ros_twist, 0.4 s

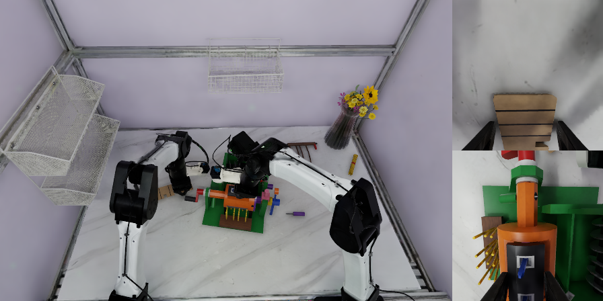R 329 1 136, 12 25 -96, 98 -18 8, 35. L 428 218 14, 1 3 -100, -94 -33 -2, 65. Camera -116 60 878, 64 -2 -77, -2 -100 0

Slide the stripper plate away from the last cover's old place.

right_twist: {linear: {x: 0.003, y: -0.002, z: -0.016}, angular: {x: 0.00, y: 0.00, z: 0.00}}
right_gripper: {position: 0.000}
left_twist: {linear: {x: -0.002, y: 0.008, z: 0.037}, angular: {x: 0.01, y: 0.00, z: 0.00}}
left_gripper: {position: 0.066}
